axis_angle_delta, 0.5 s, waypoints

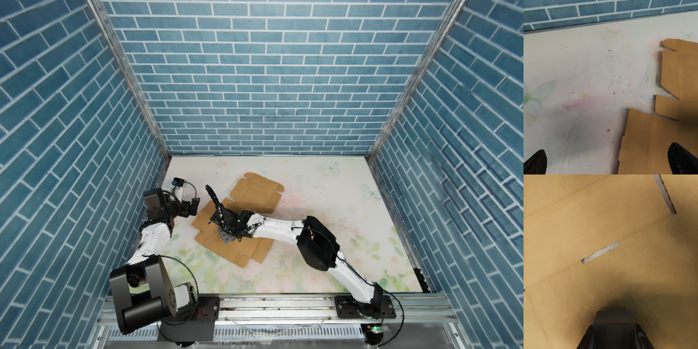R 286 192 26, 38 28 -88, 59 -81 -1, 28. L 368 358 148, 82 -18 -55, -21 -98 1, 92. Camera -121 66 888, 64 -1 -77, -1 -100 1

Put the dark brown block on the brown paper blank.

right position: -0.3 0.3 -0.5; rotation: -0.10 0.99 -0.04 0.4; gripper: 4.1
left position: 0.0 0.0 0.0; rotation: -0.27 0.94 0.23 0.1; gripper: 5.0
